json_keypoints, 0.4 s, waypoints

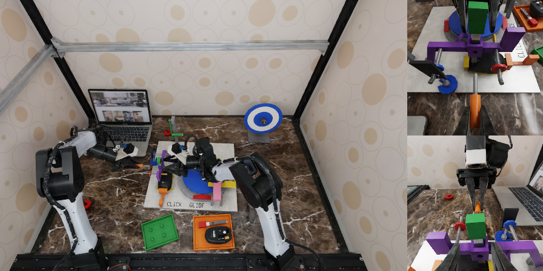R 352 98 122, 5 98 -19, 100 -6 -1, 39. L 364 228 96, -1 -79 -62, -100 5 -4, 12. Camera -135 -54 879, 65 0 -76, -1 -100 0
{"right": {"points": [346.1, -19.9, 144.8, 322.8, 99.3, 122.0, 382.2, 95.9, 121.2]}, "left": {"points": [365.5, 322.8, 169.9, 347.7, 229.3, 95.1, 379.9, 227.7, 96.4]}}

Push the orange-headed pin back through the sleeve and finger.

{"right": {"points": [305.5, -60.5, 156.4, 282.8, 58.4, 131.0, 342.7, 55.3, 133.5]}, "left": {"points": [365.2, 322.6, 170.1, 353.6, 228.8, 95.5, 373.6, 227.8, 96.3]}}
